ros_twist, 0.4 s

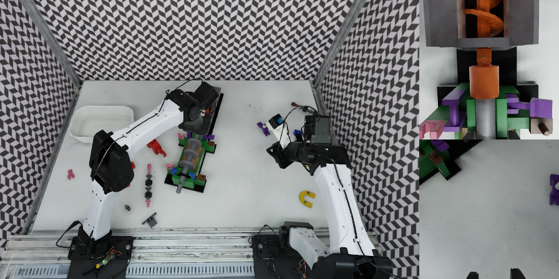R 266 -254 192, 53 37 -76, 58 -82 0, 21. L 388 -10 128, 34 -10 -94, -27 -96 0, 22. Camera -119 -39 880, 52 -1 -85, -1 -100 1

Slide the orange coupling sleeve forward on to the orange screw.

right_twist: {linear: {x: 0.002, y: 0.000, z: -0.002}, angular: {x: 0.00, y: 0.00, z: 0.00}}
right_gripper: {position: 0.021}
left_twist: {linear: {x: 0.013, y: 0.010, z: -0.056}, angular: {x: 0.02, y: 0.03, z: 0.02}}
left_gripper: {position: 0.022}
